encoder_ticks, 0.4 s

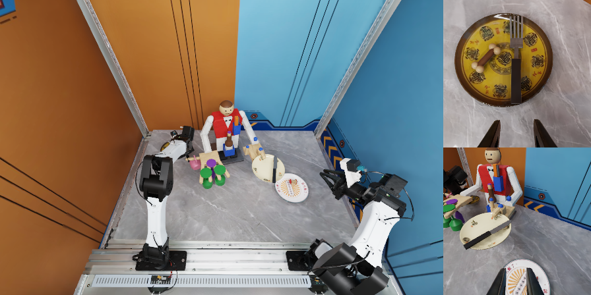R joints -47 57 54 -55 -74 -58, 250 -335 285, 80 55 -24, 57 -82 0, 21. L joints -9 126 98 -34 -24 -39, 530 296 67, 47 34 -81, 59 -81 0, 35. Camera -123 55 885, 64 1 -77, 0 -100 -1
1514,2701,2663,1426,1209,1387,21,1947,3483,3159,1663,1774,1603,35

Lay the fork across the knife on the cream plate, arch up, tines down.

1514,2701,2663,1426,1209,1387,21,1962,3530,3170,1710,1776,1623,34
